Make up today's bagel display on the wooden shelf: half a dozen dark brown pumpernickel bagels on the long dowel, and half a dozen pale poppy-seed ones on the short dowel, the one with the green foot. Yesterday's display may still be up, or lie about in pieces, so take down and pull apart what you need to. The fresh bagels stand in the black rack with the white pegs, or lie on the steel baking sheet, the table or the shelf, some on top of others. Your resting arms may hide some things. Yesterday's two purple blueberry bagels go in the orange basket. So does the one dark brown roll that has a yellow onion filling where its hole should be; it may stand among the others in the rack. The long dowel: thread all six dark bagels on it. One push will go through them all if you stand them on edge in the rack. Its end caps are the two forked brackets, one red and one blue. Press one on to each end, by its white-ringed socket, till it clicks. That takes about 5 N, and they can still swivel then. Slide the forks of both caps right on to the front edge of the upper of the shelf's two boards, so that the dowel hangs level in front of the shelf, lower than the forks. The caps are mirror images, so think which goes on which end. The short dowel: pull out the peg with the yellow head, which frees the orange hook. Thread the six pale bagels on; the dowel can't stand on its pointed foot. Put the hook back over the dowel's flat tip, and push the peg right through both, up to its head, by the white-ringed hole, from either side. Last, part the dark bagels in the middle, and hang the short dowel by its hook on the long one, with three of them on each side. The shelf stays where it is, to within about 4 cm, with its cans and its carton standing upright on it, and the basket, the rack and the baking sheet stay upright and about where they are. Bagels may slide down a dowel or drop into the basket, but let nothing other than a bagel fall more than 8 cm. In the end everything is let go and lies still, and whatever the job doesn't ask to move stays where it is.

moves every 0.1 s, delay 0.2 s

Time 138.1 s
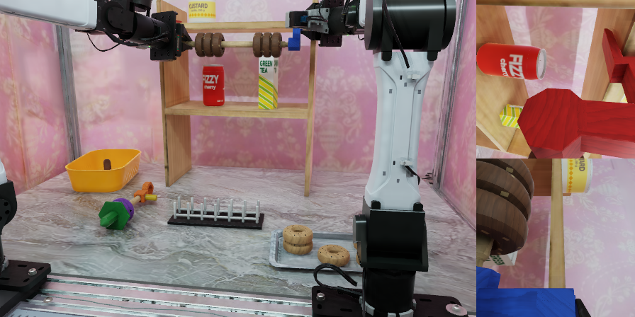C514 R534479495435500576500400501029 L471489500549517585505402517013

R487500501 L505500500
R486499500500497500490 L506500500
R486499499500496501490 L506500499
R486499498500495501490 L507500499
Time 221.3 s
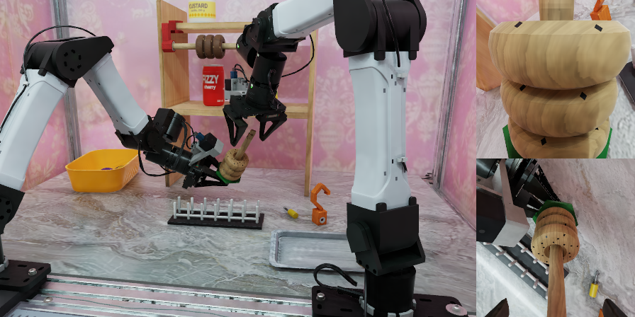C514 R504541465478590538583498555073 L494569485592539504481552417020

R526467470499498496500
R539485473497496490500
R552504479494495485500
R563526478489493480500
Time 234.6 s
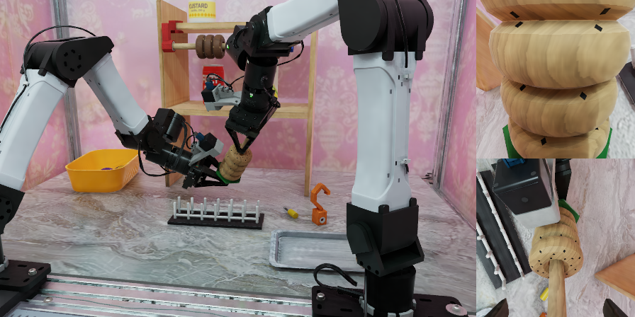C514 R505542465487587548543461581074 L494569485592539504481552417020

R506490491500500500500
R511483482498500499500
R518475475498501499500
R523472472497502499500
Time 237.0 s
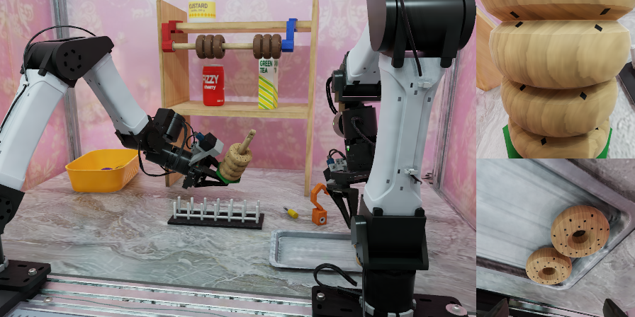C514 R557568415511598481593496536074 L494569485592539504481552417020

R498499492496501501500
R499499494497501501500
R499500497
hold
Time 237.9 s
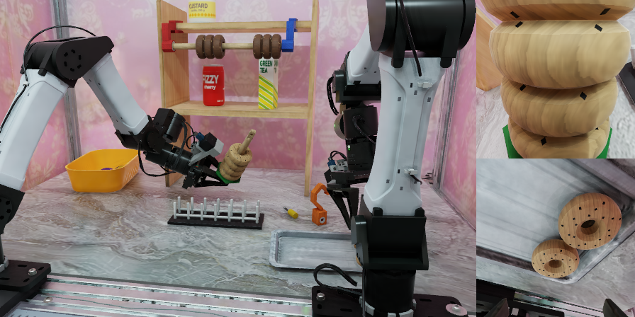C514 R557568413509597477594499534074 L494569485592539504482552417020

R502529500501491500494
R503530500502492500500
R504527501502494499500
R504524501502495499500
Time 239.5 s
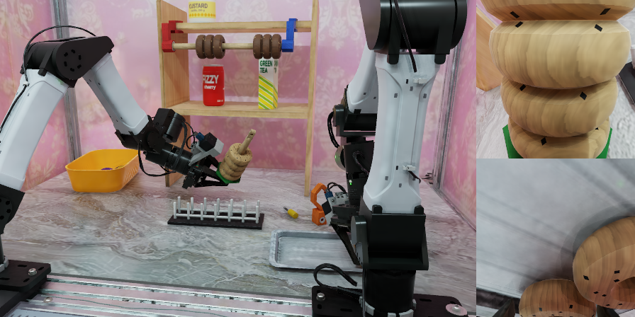C514 R558582409510597476591501542064 L494569485592539504482552417020

hold
hold
R500500500500500500480
R500500500500500500480
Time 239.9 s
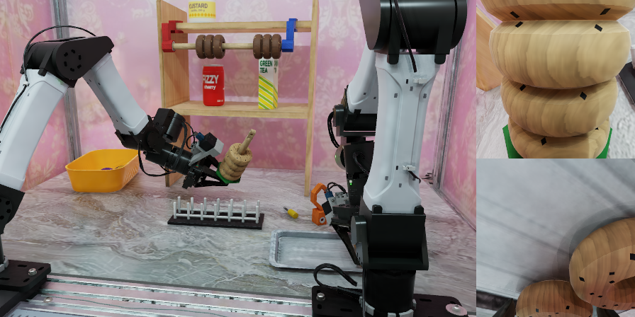C514 R558582409510597476591501542064 L494569485592539504482552417020

R500500500500500500489
R500500500500500500489
R500500500500500500489
R499487498
R498475496498500500490
R493463513504500501490
R489457532510499501490
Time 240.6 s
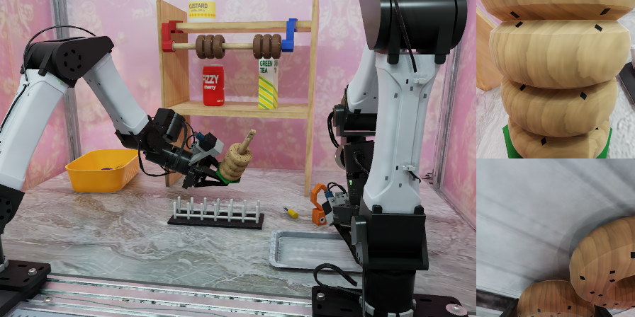C514 R558581409510596476591501542055 L494569485592539504482552417020

R479457547515497503490
R471458552517497504490
R464458551518497506490
R460457550518497508490
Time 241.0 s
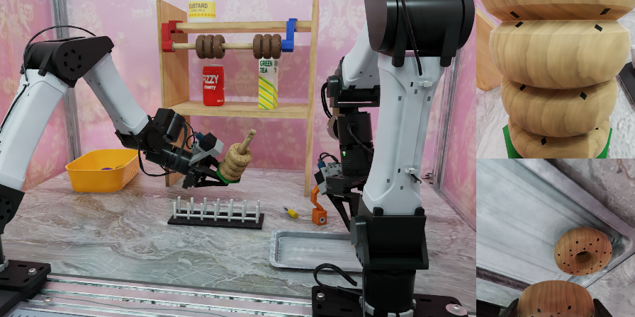C514 R554568423511599491588494547055 L494569485592539504482552417020

R456456546517497510490
R453455544517497511490
R450453540516496512490
R448451536516496513490
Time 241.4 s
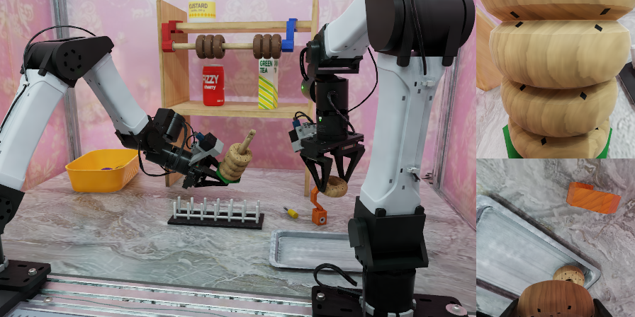C514 R541554439505599512584490553055 L494569485592539504482552417020

R446448531516496514490
R444446527516495515490
R445448524515495515490
R447451523514496515490
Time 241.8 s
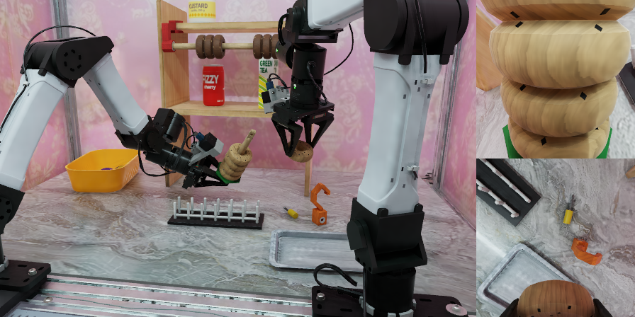C514 R526538448493596528581489558055 L494569485592539504482552417020

R459474522510498512490
R468494522506499509490
R478507520503501506490
R482509519502501505490
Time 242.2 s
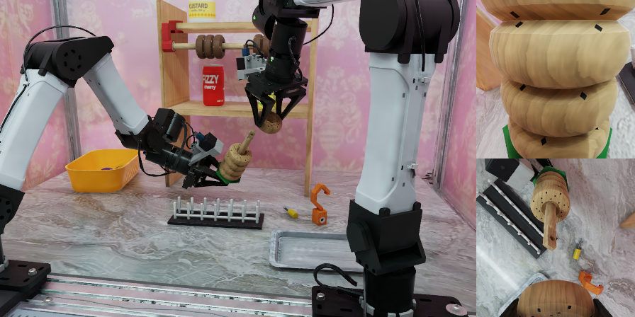C514 R514529453483591537578490561055 L494569485592539504482552417020

R486504514503501505490
R489499511504501505490
R490497508503501505490
R490496508503501505490
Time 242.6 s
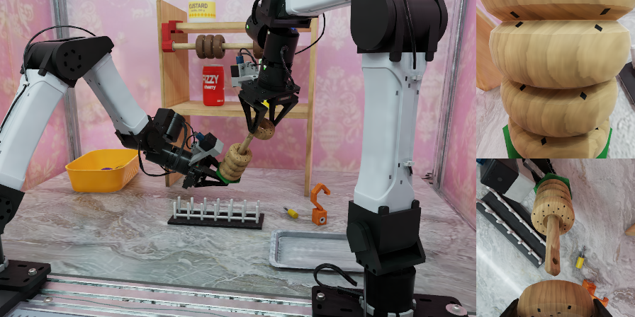C514 R511533456483592536578490561055 L494569485592539504482552417020

R491496507503501505490
R491496507503501505490
R492497506502501504490
R494498504501500503490
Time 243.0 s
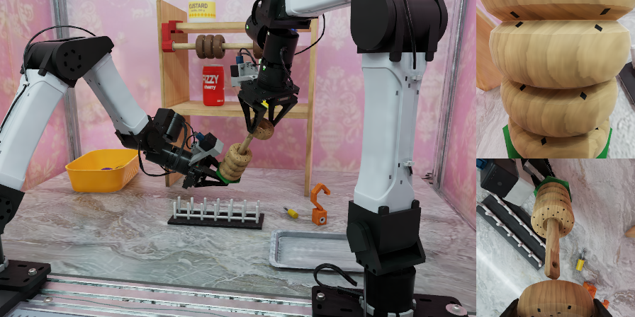C514 R511532457482591538579491561055 L494569485592539504482552417020

R497499502
hold
hold
hold
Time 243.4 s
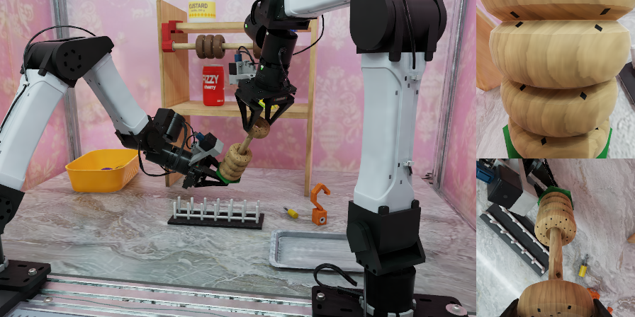C514 R509532458479590538579493561055 L494569485592539504482552417020

hold
R500501502
R498504504
R497507506
R496509507
R494512509
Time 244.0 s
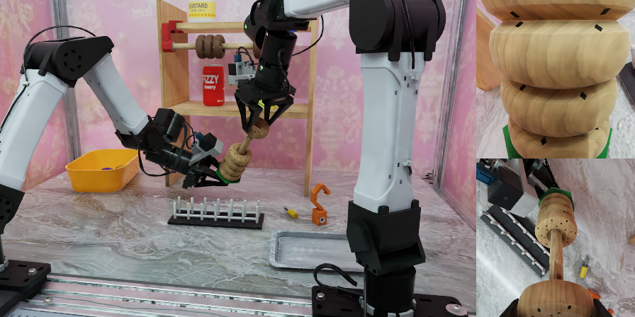C514 R509533459479590538579493561055 L494569485592539504482552417020

R493513509
R494515508
R496512506
R497509505
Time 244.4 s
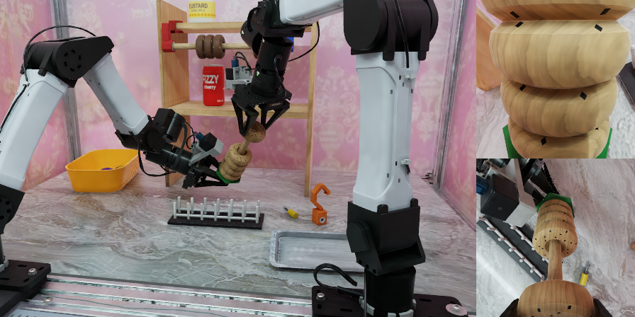C514 R507536462479590538579493561055 L494569485592539504482552417020

R497508505
R497509504
R496510504
R496510504
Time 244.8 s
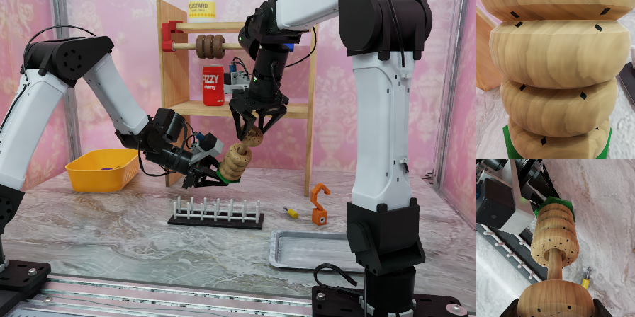C514 R506538463479590538579493561055 L494569485592539504482552417020

R497508504
R499506502
R500504501
R500503500
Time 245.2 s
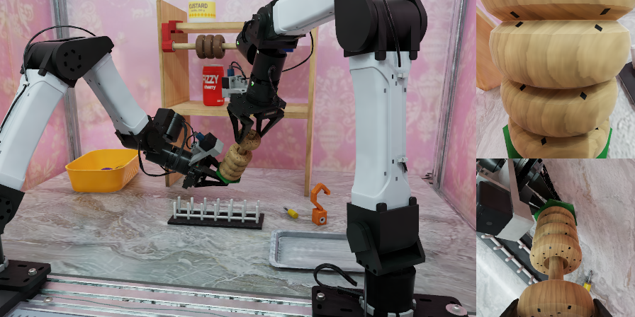C514 R505540465479590538579493561055 L494569485592539504482552417020

R500503500
R500503500
R500503500
R501502500
R501502500
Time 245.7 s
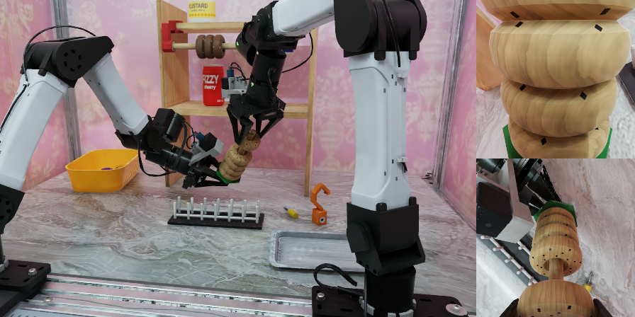C514 R504541465478590538579493561055 L494569485592539504482552417020

hold
hold
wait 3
R501500499500500500520
R500500499500500500520
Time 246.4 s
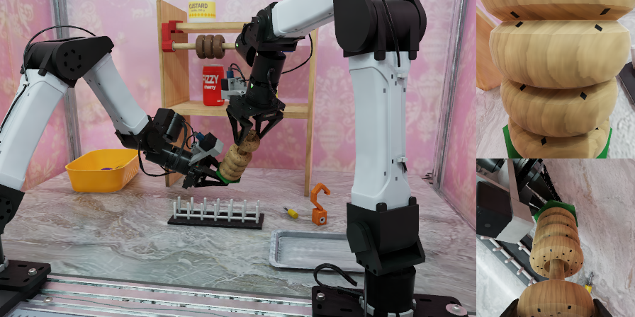C514 R504541465478590538579493561055 L494569485592539504482552417020

R500500499500500500514
hold
hold
hold
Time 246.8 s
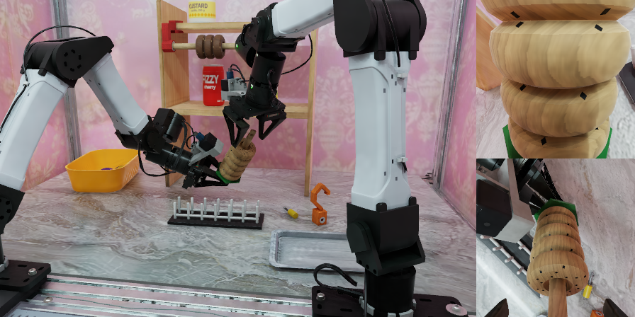C514 R504541464479590538579493561074 L494569485592539504482552417020

R506491491499500500500
R511483482498500499500
R519474475497503500500
R525465471497505501500
R539480477493516503500
R552498486488527504500
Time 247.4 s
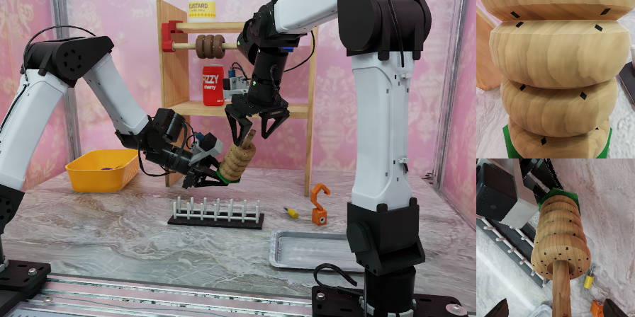C514 R507538459480591536579494560074 L494569485592539504482552417020

R562521488482536504500
R564537483478540505500
R561542475476541506500
R557540472476543507500
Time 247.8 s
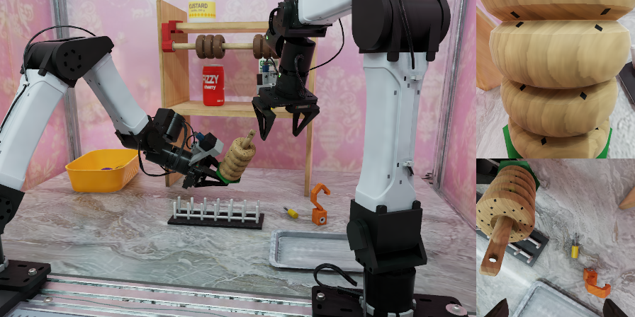C514 R527541457489595529595501532074 L494569485592539504482552417020

R553538468476543507500
R549537463476544507500
R544535457476544507500
R540532454477545507500
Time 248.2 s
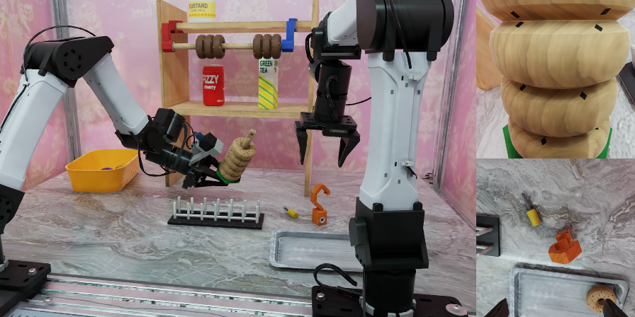C514 R546554449494599512599508485074 L494569485592539504482552417020

R533528452477543508500
R528525451477542508500
R519519457481534507500
R511514463484527506500
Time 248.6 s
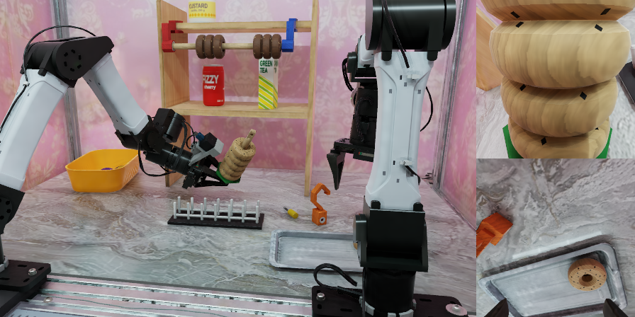C514 R561564436489599495581505441074 L494569485592539504482552417020

R503506476489516505500
R498501485492508504500
R496499489494504504500
R495498490495502504500
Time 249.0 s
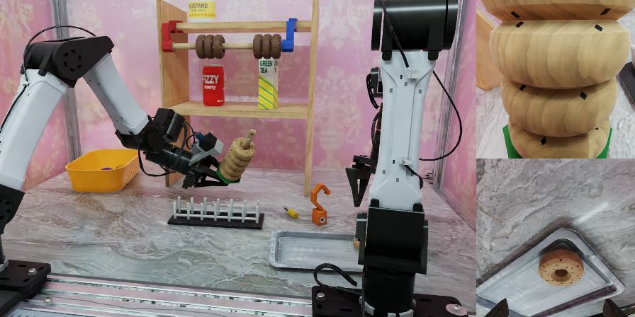C514 R565568429485598488566501425074 L494569485592539504482552417020

R496498490495502503500
R496498490495502503500
R497498491496501503500
R498498494497501502500
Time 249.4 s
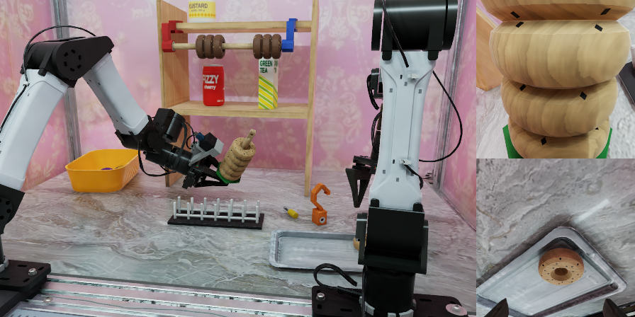C514 R564568428484598486565500424074 L494569485592539504482552417020

R499498497
hold
hold
R501500502
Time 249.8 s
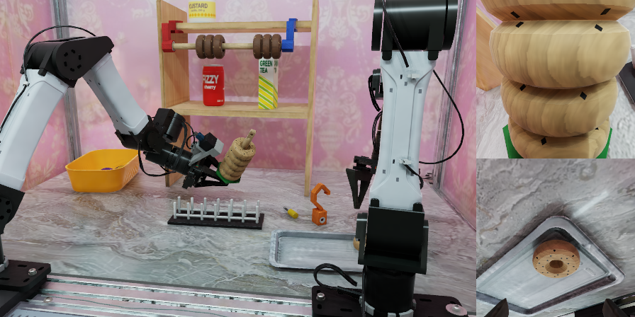C514 R563568426481597483564499424074 L494569485592539504482552417020

R501500502
R501500502
R501500502
R501500502
R501500502
R501500502
R501500502
R500509503501499500490
R499519504502499500490
R497527501501499501494
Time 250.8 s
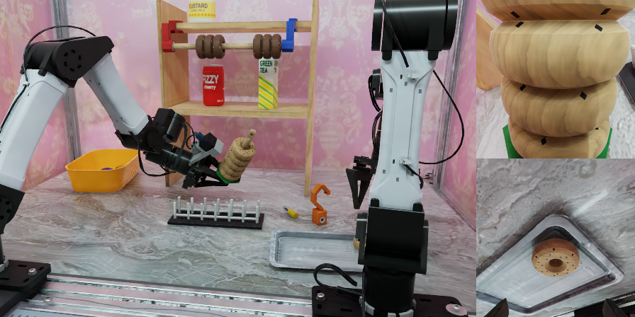C514 R563568426481597483564499424070 L494569485592539504482552417020

R494531495
R493530494
R493527495500499501500
R493522496
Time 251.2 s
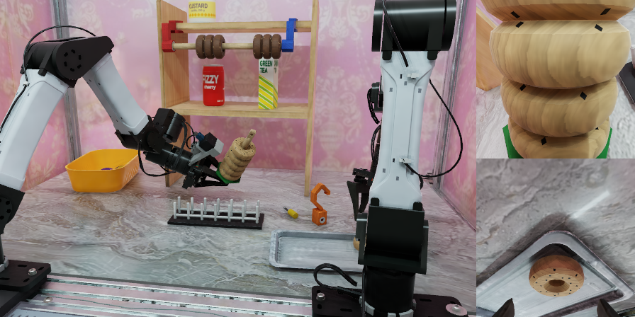C514 R563576425481597483564499423064 L494569485592539504482552417020

R493517496499499501500
R494511496
R496507497
R496504496
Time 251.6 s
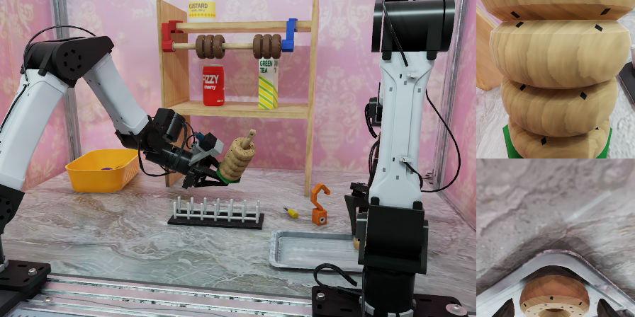C514 R562581425480597483565500424064 L494569485592539504482552417020

R496504495
R495504495
R495503495
R496503495
